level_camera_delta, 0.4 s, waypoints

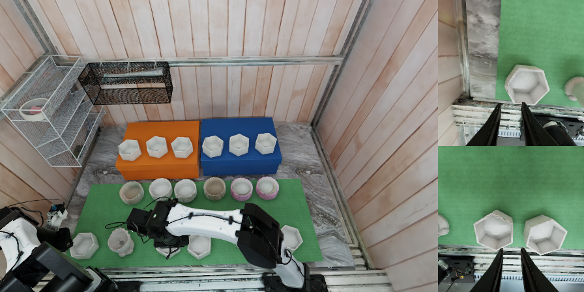R -156 793 254, -2 99 15, 100 1 7, 29. L -527 798 239, -2 99 16, 99 -1 15, 29. Camera 885, -1 77 64, 100 1 0

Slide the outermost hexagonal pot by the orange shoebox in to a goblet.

R499531505502500498501 L503507488500459500501
